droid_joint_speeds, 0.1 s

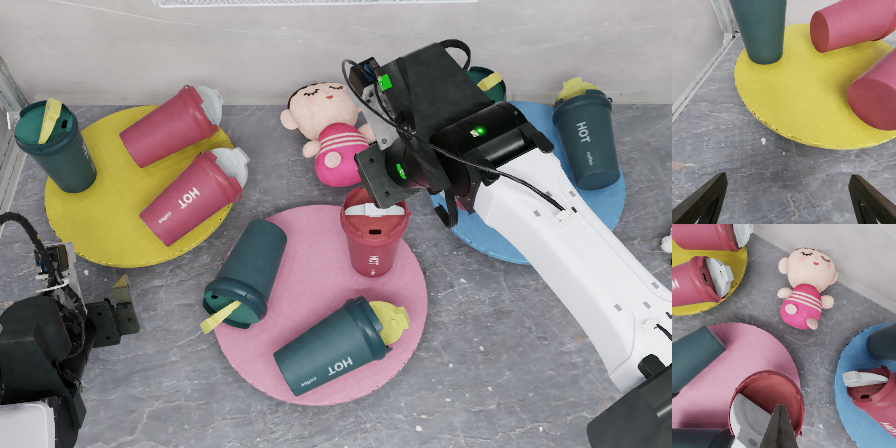R joints 31 115 115 -54 0 -2, 446 -38 239, 51 31 -80, 53 -85 1, 0. L joints 7 87 19 39 -2 -1, 362 352 74, 86 13 -49, 15 -99 1, 93. Camera -4 -6 866, 51 3 -86, 1 -100 -2

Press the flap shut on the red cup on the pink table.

[0.00, 0.00, -0.01, 0.00, 0.00, 0.00, 1.00, 0.00, 0.00, 0.00, 0.00, 0.00, 0.00, 0.00]
